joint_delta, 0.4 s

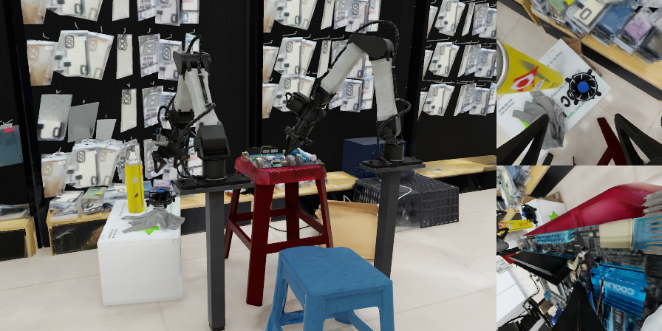R joints 36 101 47 -9 -17 60, 270 -54 465, 17 49 -85, -29 -80 -52, 0. L joints 1 129 72 -8 -16 -28, 470 359 399, 41 28 -87, 54 -84 -2, 93. Camera -1019 617 784, 90 -36 -25, -37 -93 1

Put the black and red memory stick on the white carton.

R499522489482520500500 L499346397487629715501
